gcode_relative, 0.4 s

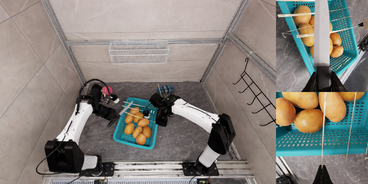R 237 -77 145, 4 8 -100, 96 -27 2, 1. L 250 193 205, 11 -60 -80, -52 -72 46, 24. Camera -133 54 883, 65 1 -76, 0 -100 -1

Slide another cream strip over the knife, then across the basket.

T1 G91 G1 X9.3 Y6.6 Z-8.8 A-1.0 B0.4 C2.1 S0.0
T2 G91 G1 X0.0 Y0.0 Z0.0 A0.0 B0.0 C0.0 S0.0
